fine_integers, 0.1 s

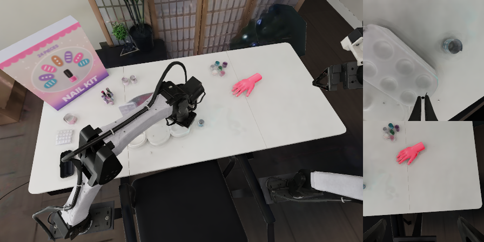R 269 -445 326, 49 0 -87, -2 -100 -1, 92. L 312 -11 87, 12 -15 -98, -65 -76 3, 3. Camera 14 39 724, 43 -6 -90, -14 -99 0
26914,-44492,32614,-30327,359,-7934,9180,31204,-1114,8729,28460,-10483,2575,339

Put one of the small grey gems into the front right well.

26913,-44489,32619,-30325,360,-7936,9180,31416,-971,6556,29007,-10465,2277,21
